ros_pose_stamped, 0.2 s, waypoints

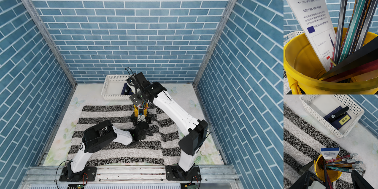R 365 -41 275, 56 24 -79, 61 -77 19, 71. L 360 -58 101, 100 0 -10, 0 -100 -1, 91. Camera -125 -60 871, 65 0 -76, 0 -100 0
right_pose: {position: {x: 0.3654, y: -0.0413, z: 0.2749}, orientation: {x: -0.884, y: -0.338, z: -0.322, w: 0.015}}
right_gripper: {position: 0.0711}
left_pose: {position: {x: 0.3600, y: -0.0576, z: 0.1010}, orientation: {x: -0.740, y: 0.005, z: -0.672, w: 0.005}}
left_gripper: {position: 0.0906}

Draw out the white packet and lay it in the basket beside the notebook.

right_pose: {position: {x: 0.3649, y: -0.0407, z: 0.2732}, orientation: {x: -0.887, y: -0.335, z: -0.317, w: 0.013}}
right_gripper: {position: 0.0704}
left_pose: {position: {x: 0.3595, y: -0.0566, z: 0.1004}, orientation: {x: -0.740, y: 0.006, z: -0.672, w: 0.005}}
left_gripper: {position: 0.0700}
